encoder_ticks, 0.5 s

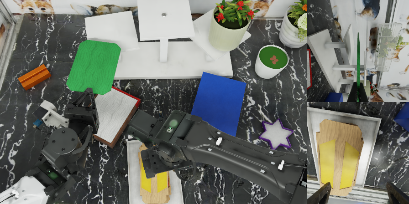R joints 59 101 79 -68 1 45, 166 -27 96, 1 0 -100, 24 -97 0, 90. L joints -37 63 18 40 -32 -90, 318 180 204, 99 -7 -7, 7 -5 100, 3. Camera -17 6 836, 44 1 -90, 2 -100 -1
2719,3193,2948,1276,2055,2563,90,1623,2760,2251,2506,1685,1024,3

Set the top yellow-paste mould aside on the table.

2752,3208,2952,1348,2052,2669,91,1626,2748,2249,2518,1693,1025,0
